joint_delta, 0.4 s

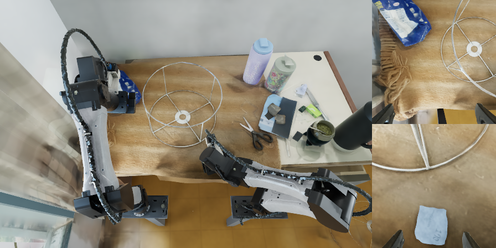R joints 58 64 25 -20 23 34, 186 -52 50, 57 20 -79, 31 -95 -1, 67. L joints 12 77 99 -83 7 12, 278 270 311, 49 -2 -87, -2 -100 0, 93. Camera -127 36 914, 48 2 -88, 1 -100 -2

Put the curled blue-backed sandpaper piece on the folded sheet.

R505513487511511511501
